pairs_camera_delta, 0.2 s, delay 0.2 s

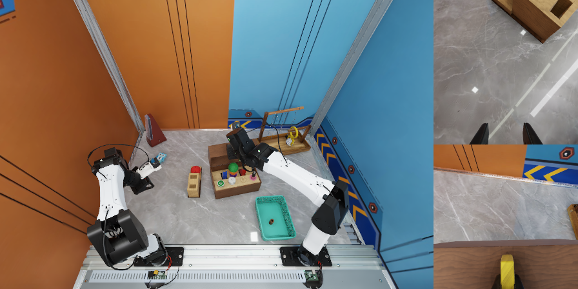R 82 8 813, -14 -18 97, 98 -15 11, 10. L -295 173 783, 33 38 87, 64 58 -50, 31. Camera 879, -1 -65 -76

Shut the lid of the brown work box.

R: position x=+14 y=+74 z=-22 rotation rx=-5.2 ry=+0.2 rz=-0.6 grip=-5 | L: position x=+0 y=+0 z=+0 grip=+1
